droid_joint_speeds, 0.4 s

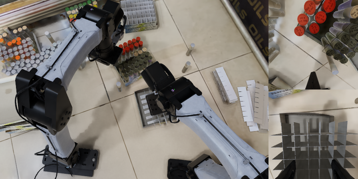R joints 39 81 62 -63 8 16, 218 -83 120, 19 -2 -98, 37 -93 9, 63. L joints -17 110 97 -78 1 3, 343 126 129, -2 0 -100, -34 -94 1, 0. Camera 35 -3 810, 30 3 -95, 11 -99 0

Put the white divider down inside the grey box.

[0.02, 0.04, -0.04, 0.06, 0.00, 0.02, 0.40, 0.00, 0.00, 0.00, 0.00, 0.00, 0.00, 1.00]
